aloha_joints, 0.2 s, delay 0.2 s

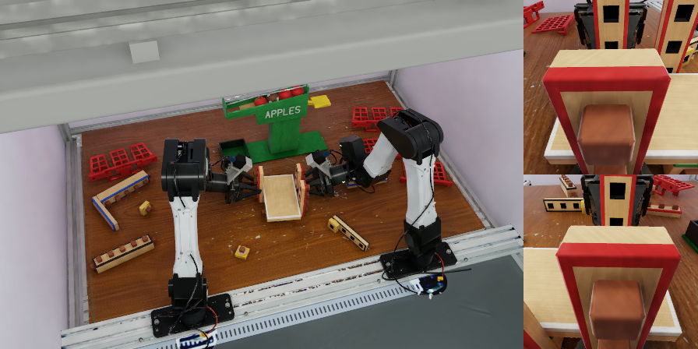R joints 17 112 34 43 -62 -31, 303 -71 48, 14 95 -28, 99 -15 0, 31. L joints -14 121 64 -16 75 72, 324 58 56, -16 -95 -26, -99 16 1, 30. Camera -598 311 1164, 65 -19 -74, -27 -96 1
[-0.242, 2.112, 1.116, -0.272, 1.300, 1.249, 0.34, 0.298, 1.946, 0.592, 0.745, -1.078, -0.543, 0.34]

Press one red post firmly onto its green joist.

[-0.274, 2.113, 1.117, -0.250, 1.356, 1.238, 0.00, 0.335, 1.937, 0.582, 0.847, -1.067, -0.494, 0.00]
